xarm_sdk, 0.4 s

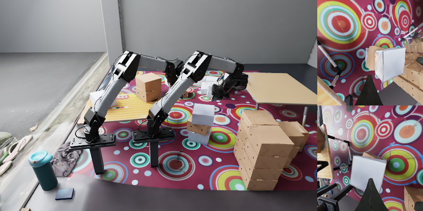R 192 -529 275, 44 27 -86, -19 -90 -39, 0. L 257 -359 272, 11 -46 -88, -43 -82 38, 0. Camera -765 -50 822, 86 -14 -50, -16 -99 0
right.set_servo_cartesian([191.5, -529.2, 275.1, -155.7, -20.3, -20.8])
right.set_gripper_position(0)
left.set_servo_cartesian([256.7, -358.8, 271.9, 156.7, -16.8, -20.4])
left.set_gripper_position(0)

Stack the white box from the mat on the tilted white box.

right.set_servo_cartesian([166.8, -552.5, 256.5, -155.3, -18.5, -23.3])
left.set_servo_cartesian([238.8, -389.8, 256.4, 156.6, -17.6, -23.2])
